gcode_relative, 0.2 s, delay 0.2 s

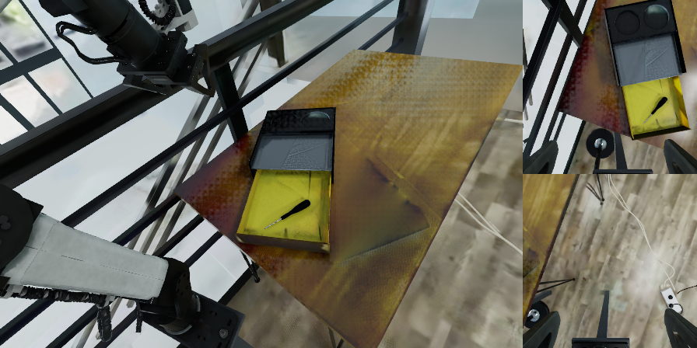R 268 -348 309, 47 2 -88, 2 -100 -1, 94. L 278 353 307, 46 1 -89, 0 -100 -1, 94. Camera -18 45 473, 58 41 -70, 39 -90 -20

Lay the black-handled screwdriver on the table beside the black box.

T2 G91 G1 X3.8 Y-31.6 Z-28.3 A-0.4 B1.1 C-5.2 S47.6
